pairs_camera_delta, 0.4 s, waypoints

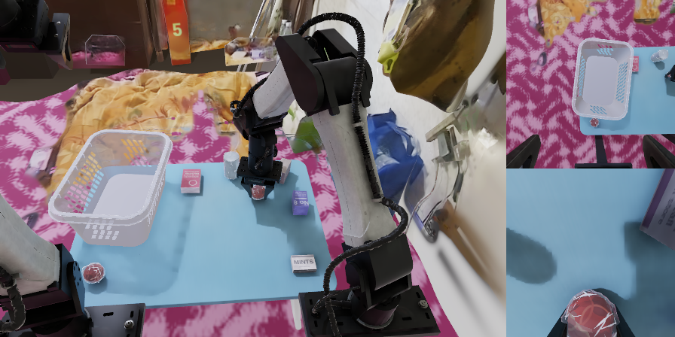R 14 63 894, -3 75 66, 98 13 -11, 32. L -327 -160 530, -7 35 93, 100 -1 7, 94. Camera 666, 4 -74 -67

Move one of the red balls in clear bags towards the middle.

R: position x=+0 y=-12 z=-17 rotation rx=-1.2 ry=-0.2 rz=-0.8 grip=-1 | L: position x=-10 y=+16 z=+2 rotation rx=+5.0 ry=-9.8 rz=-6.1
